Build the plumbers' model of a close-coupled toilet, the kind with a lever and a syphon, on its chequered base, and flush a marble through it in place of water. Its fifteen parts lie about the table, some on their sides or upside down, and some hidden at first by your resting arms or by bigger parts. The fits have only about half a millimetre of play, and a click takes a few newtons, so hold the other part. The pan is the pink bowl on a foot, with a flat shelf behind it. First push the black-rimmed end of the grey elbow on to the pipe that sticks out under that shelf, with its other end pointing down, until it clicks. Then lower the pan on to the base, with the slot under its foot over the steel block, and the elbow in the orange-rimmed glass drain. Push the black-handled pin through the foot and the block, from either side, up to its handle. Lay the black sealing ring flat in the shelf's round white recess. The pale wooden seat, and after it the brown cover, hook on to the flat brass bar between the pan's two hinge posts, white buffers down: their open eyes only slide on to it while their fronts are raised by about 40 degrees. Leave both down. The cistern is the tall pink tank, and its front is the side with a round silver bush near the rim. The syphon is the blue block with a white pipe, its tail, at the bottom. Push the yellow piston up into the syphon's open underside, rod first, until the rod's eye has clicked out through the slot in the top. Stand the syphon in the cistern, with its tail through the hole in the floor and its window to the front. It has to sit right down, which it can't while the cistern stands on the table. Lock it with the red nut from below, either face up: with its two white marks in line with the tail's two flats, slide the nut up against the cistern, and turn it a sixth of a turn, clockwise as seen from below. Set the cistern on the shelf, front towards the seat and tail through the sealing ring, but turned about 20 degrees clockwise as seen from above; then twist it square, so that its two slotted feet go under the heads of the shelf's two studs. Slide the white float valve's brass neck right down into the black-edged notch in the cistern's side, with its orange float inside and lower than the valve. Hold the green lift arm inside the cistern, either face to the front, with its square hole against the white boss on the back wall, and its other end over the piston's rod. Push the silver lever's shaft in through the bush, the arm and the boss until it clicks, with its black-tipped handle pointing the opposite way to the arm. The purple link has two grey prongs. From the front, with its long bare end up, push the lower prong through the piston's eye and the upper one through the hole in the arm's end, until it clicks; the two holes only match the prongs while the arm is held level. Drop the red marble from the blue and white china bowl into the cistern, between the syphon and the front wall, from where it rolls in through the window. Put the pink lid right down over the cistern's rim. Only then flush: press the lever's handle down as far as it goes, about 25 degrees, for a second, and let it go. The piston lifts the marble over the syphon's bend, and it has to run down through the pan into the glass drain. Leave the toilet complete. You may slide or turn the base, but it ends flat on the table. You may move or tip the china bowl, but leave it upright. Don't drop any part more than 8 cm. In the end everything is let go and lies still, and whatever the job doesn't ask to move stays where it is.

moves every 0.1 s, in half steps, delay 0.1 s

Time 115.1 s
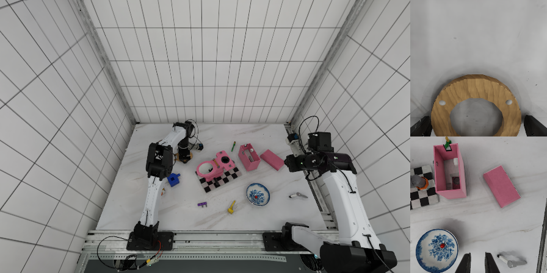C551 R591663347488583554598503517016 L470724393492600495515496401093

L496494502
L497494501
L496494500
L496494500
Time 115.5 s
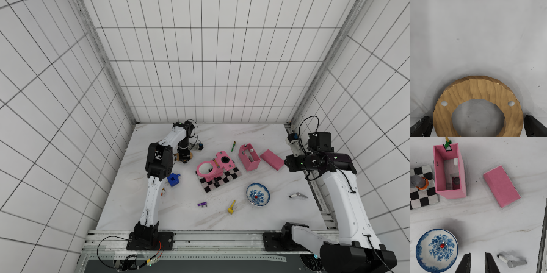C551 R591663347488583554598503517016 L470724394493600496515497401093

L496494500
L498494499
L498494499
L500494500
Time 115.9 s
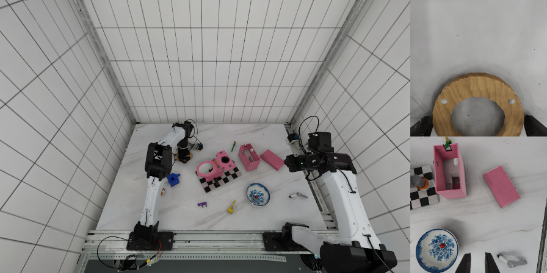C551 R591663347488583554598503517016 L470724393493600496515497401093

L502494501
L502494501
L502494501
L502494501
L502494501
L502494501
L502494501
L502496501
hold
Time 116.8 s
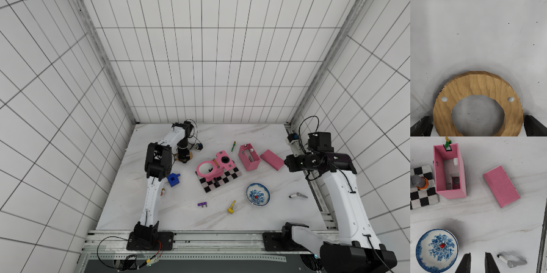C551 R591663347488583554598503517016 L470724393493600497515498401093

hold
hold
L502498501500500500460
L502498501500500500460
L502498501500500500460
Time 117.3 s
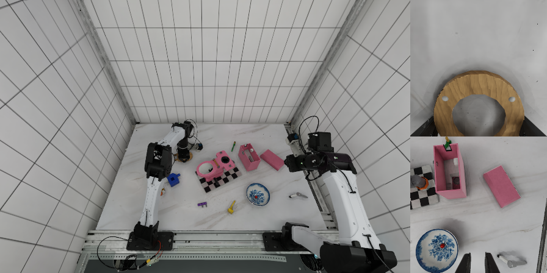C551 R591663347488583554598503517016 L469724393493600496515497401079

L502500501500500500460
L502502501500500500460
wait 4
R471498510496500511506 L507480497501502498490
R440496518492498521506 L513456494500504496490
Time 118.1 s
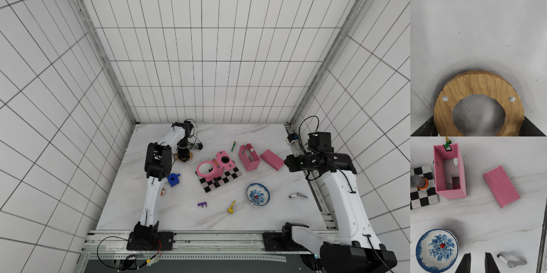C551 R591663347488583554599503517017 L470723394493600497515498401079

R416492527489496531500 L519434492501506494490
R431486522493496526500 L516442493503504495490
R428478522494498529500 L531440484505510487490
R421478523494498534500 L547444472507514481490
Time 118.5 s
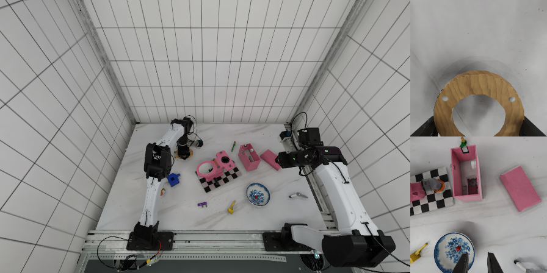C551 R583664350479585549597513519021 L471716394496600499515499401079

R405476529493496538500 L562444467508518475490
R400478531491496542500 L569444467512520472490
R398474534491498542500 L572444473514520469490
R398470537493498543500 L571448475514520469490
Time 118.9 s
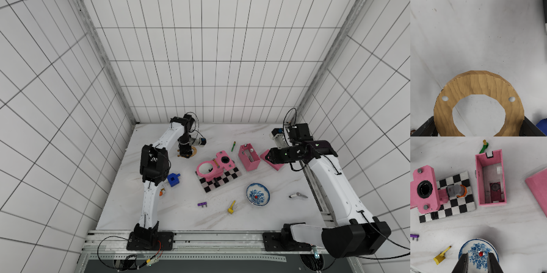C551 R571664354466583543594529519021 L478705390507600504508503400079

R397468536493498543500 L573448479514520469490
R397468536493496543500 L574450477515520467490
R395466535493496543500 L574450477515520467490
R394466537494496545500 L574448474515520467490
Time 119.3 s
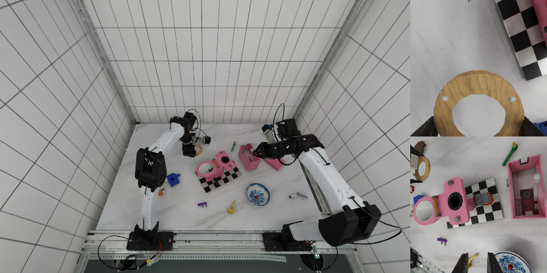C551 R557662359451578538587546518021 L488696385521597509501509400079

R394466537494496545500 L576444478515520467490
R394464537494494545500 L575444480515520467490
R393460538494494545500 L576444478515520467490
R394458537495494544500 L573446476515520467490
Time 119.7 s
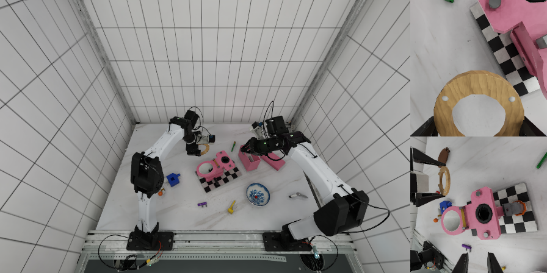C551 R543662363437570533577562515021 L498686381536592514494517402079

R401458534496494542500 L569450478514518469490
R421462527498494534500 L556462485511516474490
R446464519502496524500 L550468490510514476490
R468466511504496516500 L545474492508512479490
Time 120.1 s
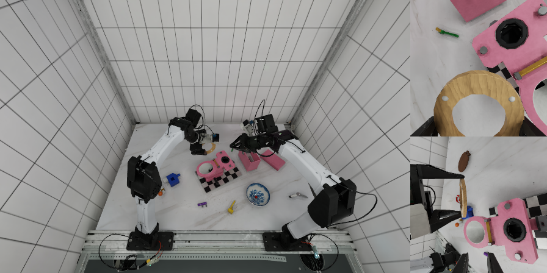C551 R532660368427561529566574512021 L506678378548586516490524403079

R475468506504496512500 L541476490509510482490
R479472504504496509500 L539476489509510482490
R480474502505496508500 L536478491509508485490
R482476503505494508500 L531480495507508485490
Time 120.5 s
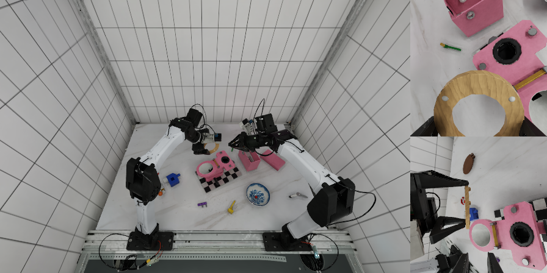C551 R531659369425559530564576512021 L510674376554582516487527405079

R485482502504496505500 L528484496505506487490
R490490501 L528486496505506487490
R496500500 L528484496505506487490
L526484495505506487490
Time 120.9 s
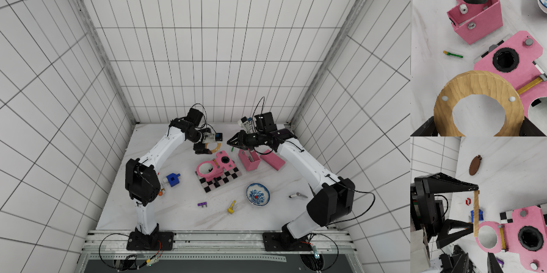C551 R529656369423556530562577515021 L512672375558580516486529405079

L521490496504504489490
L517494499503502490490
L514498499502502492490
L514498499501502494490
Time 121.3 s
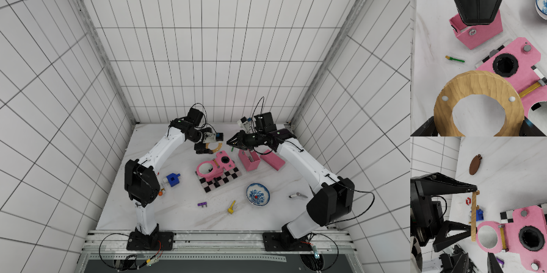C551 R528656369423556529562577514021 L514670375560578517486531406079

L514500499501502494490
L514500499
L512500500
L506498501
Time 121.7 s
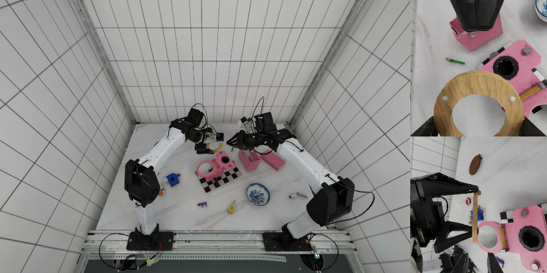C551 R528656369423556529562577514021 L515670375561577516485531406079

L503496502
hold
hold
hold
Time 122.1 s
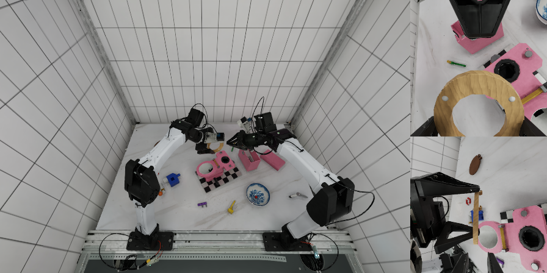C551 R528656369423556529562577514021 L516670375562576517486532406079

hold
R490504505
R479506508500502500500
R479506508
R478506510
R481506512
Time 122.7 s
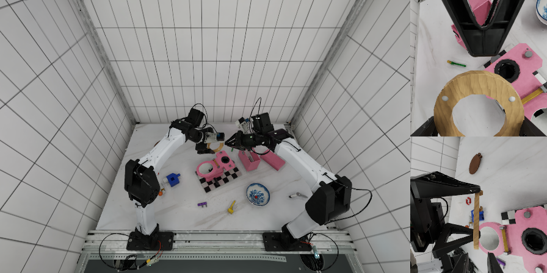C551 R526657369423556529562578514021 L516670375562576517486532406079

R481508512
R481510512
R488508509
R488510509
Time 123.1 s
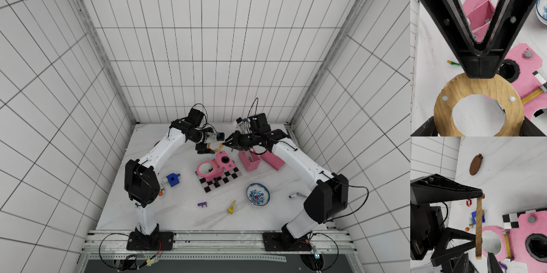C551 R524658370423556529562578514021 L516670375562576517486532406079

R488510509
R486514508
R490514505
R492510505
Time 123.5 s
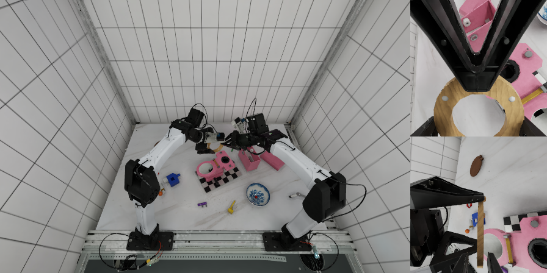C551 R522659371422556529561578514021 L516670375562576517486532406079

R496508502
R497508501
R497510501
R497510501
R497510501
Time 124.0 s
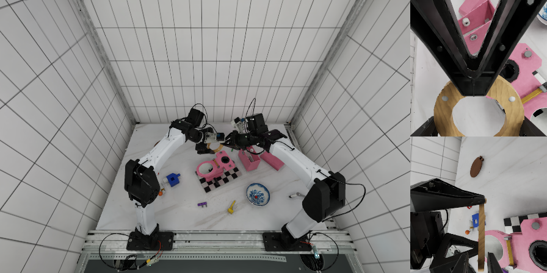C551 R521659372422556530561578515021 L516670375562576517486532406079

R500510500
R501508498
R501508498
R501506498
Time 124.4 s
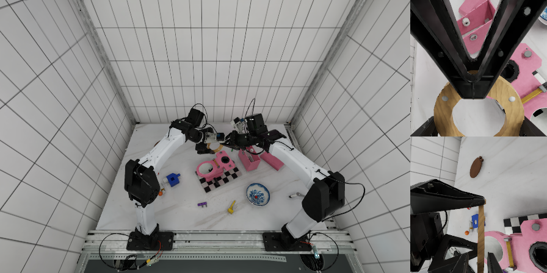C551 R521660372423556530562577514021 L516670375562576517486532406079

hold
hold
hold
hold
R500500500498500499479
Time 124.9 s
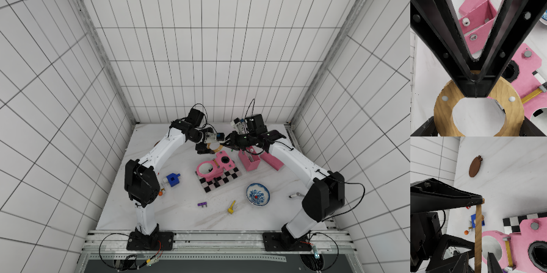C551 R521660372423556530562577514021 L516670375562576517486532406079

R500500500498500499479
R500500500500500500493
hold
hold
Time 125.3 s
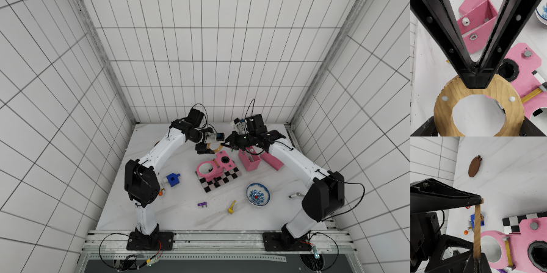C551 R521661372423556530562577514005 L515670375562577516486532406079

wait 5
L498500503500498500516
L495500504500498500516
L496498502500498500514
L496500502
